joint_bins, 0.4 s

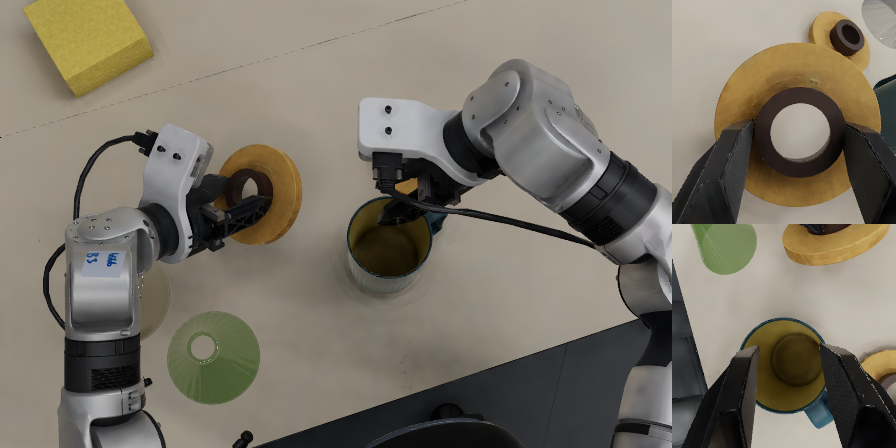R joints -91 -49 53 17 37 61 73, 318 -47 159, -5 59 -80, 94 -23 -24, 33. L joints -63 36 -13 21 -27 66 -51, 378 75 95, 34 -72 -60, -67 -64 38, 48. Camera 102 50 925, 26 -6 -96, -23 -97 0

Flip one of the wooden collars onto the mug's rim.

174 120 88 122 158 94 119 101 163 116 174 105 99 128 131 13
